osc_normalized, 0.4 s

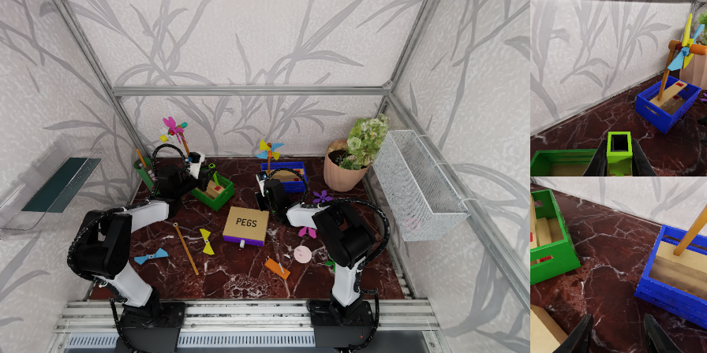R 429 -48 107, 76 38 -53, 46 -89 2, 47. L 466 150 217, 79 -58 -18, -60 -80 -2, 18. Camera -134 -61 878, 65 0 -76, -1 -100 0

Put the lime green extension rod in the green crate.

[0.000, 0.000, 0.000, 0.000, 0.000, 0.000, -0.01, 0.002, 0.000, -0.005, 0.001, 0.004, -0.002, 1.00]
